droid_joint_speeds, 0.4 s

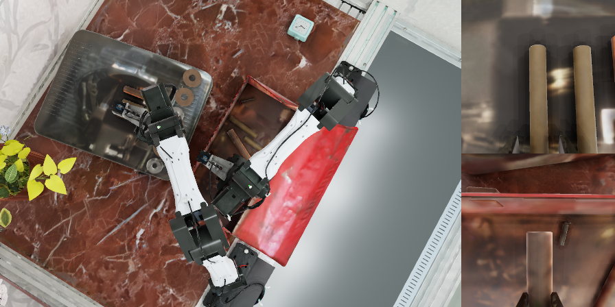R joints 75 115 83 -53 25 73, 165 55 62, 42 -3 -91, 2 -100 4, 17. L joints -39 118 95 -44 -24 -43, 417 57 110, 53 9 -84, 15 -99 -1, 31. Camera 102 123 1292, 6 -10 -99, -86 -51 0

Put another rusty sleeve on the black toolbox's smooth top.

[-0.12, -0.41, -0.07, -0.28, -0.01, -0.17, 1.00, 0.03, -0.45, -0.31, -0.12, 0.07, 0.10, 0.66]
